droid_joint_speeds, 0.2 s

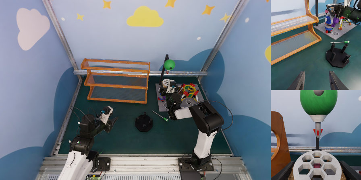R joints 22 109 45 72 21 -2, 481 -175 212, 99 1 12, 1 -100 0, 78. L joints -10 28 22 -16 27 10, 222 187 199, 73 -59 -34, -63 -78 0, 44. Camera -138 74 882, 64 -2 -77, 0 -100 2

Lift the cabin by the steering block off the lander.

[0.00, 0.01, -0.01, 0.01, 0.00, 0.00, 0.34, 0.00, 0.00, 0.00, 0.00, 0.00, 0.00, 0.52]
